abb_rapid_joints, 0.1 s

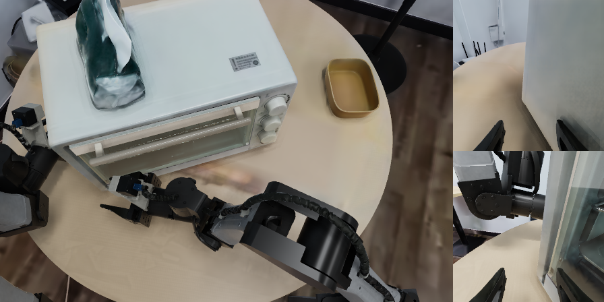R joints 60 134 64 65 -16 -3, 253 214 85, 24 97 -8, 97 -24 3, 54. L joints 14 112 29 72 29 0, 430 334 83, 95 -26 -18, -25 -96 10, 55. Camera 58 -3 730, 40 -4 -92, -5 -100 2
T_ROB_R: MoveAbsJ [59.6,133.7,64.4,64.8,-16.3,-3.0], vmax, fine, tool0;
T_ROB_R: g_MoveTo 54.2;
T_ROB_L: MoveAbsJ [13.9,112.5,28.5,72.3,28.8,0.1], vmax, fine, tool0;
T_ROB_L: g_MoveTo 55.1;

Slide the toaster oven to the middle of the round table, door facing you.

T_ROB_R: MoveAbsJ [58.5,134.8,66.0,65.1,-13.0,-3.0], vmax, fine, tool0;
T_ROB_R: g_MoveTo 55.5;
T_ROB_L: MoveAbsJ [13.6,112.8,27.5,69.9,34.6,1.0], vmax, fine, tool0;
T_ROB_L: g_MoveTo 56.4;
